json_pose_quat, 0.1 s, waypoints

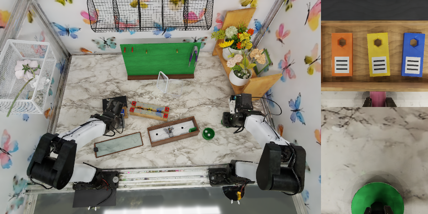R 262 -332 37, 33 -3 -94, -10 -100 0, 16. L 279 236 20, 41 7 -91, 15 -99 -1, 15. Camera -91 16 901, 45 -1 -89, -3 -100 0
{"right": {"position": [0.262, -0.332, 0.037], "rotation": [0.009, 0.985, -0.049, 0.168], "gripper": 0.016}, "left": {"position": [0.279, 0.236, 0.020], "rotation": [0.019, -0.975, -0.071, -0.212], "gripper": 0.015}}

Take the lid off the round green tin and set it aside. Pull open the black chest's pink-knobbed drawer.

{"right": {"position": [0.265, -0.334, 0.027], "rotation": [0.010, 0.983, -0.054, 0.174], "gripper": 0.001}, "left": {"position": [0.280, 0.235, 0.020], "rotation": [0.014, -0.974, -0.072, -0.215], "gripper": 0.010}}
